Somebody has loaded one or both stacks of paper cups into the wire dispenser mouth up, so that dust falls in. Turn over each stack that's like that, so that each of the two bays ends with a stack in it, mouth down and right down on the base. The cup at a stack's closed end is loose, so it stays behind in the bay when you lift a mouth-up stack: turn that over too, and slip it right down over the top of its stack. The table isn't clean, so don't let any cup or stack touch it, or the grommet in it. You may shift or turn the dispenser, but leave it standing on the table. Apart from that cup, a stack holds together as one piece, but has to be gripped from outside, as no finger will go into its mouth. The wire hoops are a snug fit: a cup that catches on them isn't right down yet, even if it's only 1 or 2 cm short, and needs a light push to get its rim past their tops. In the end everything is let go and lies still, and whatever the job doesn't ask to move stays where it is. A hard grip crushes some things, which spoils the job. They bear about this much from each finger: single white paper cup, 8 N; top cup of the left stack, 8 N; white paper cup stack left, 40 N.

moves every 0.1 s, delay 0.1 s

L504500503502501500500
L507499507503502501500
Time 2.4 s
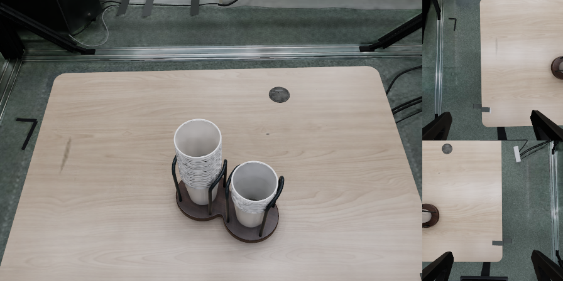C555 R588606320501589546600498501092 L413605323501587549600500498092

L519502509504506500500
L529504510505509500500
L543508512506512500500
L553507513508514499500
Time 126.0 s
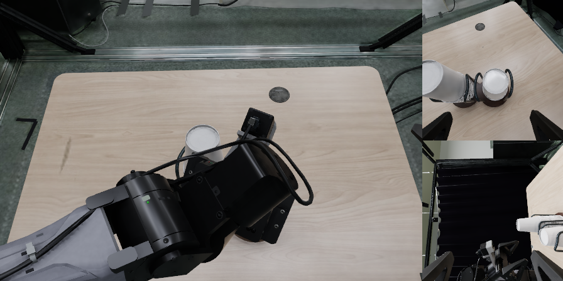C555 R568601332419503559502600498091 L511624319531570564589501455091

hold
hold
hold
hold
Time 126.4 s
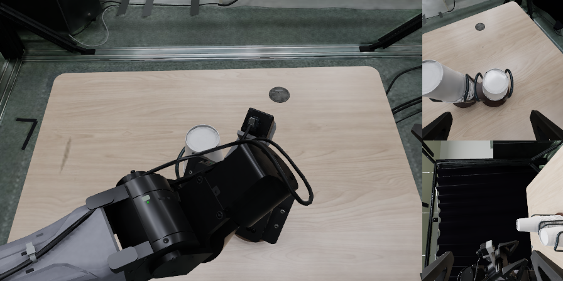C555 R568601332419503559502600498091 L511624319531570564589501455091

hold
hold
hold
hold
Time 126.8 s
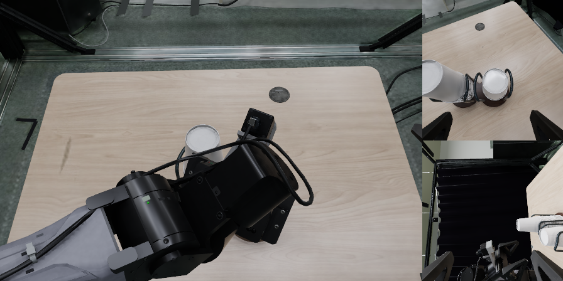C555 R568601332419503559502600498091 L511624319531570564589501455091

hold
hold
hold
hold
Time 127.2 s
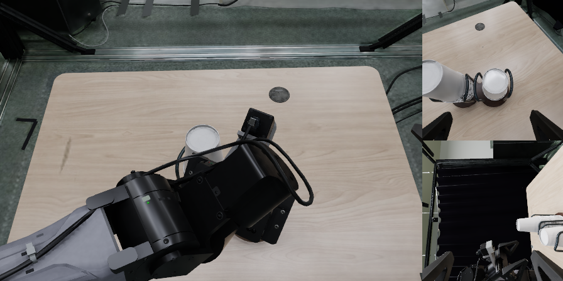C555 R568601332419503559502600498091 L511624319531570564589501455091

done
